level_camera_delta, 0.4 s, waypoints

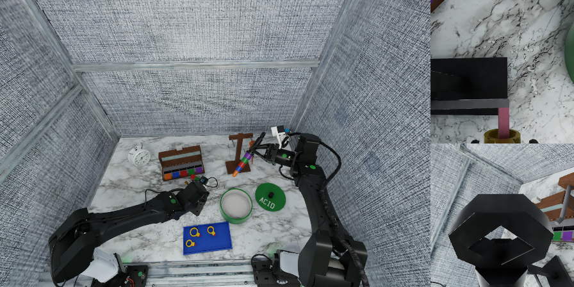R 145 528 427, -87 15 47, 35 86 37, 20. L -83 755 323, 24 83 49, 84 7 -53, 35. Camera 846, -1 76 66, 100 1 0

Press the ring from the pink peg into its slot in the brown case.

R499500498497495503480 L500500500500500500501
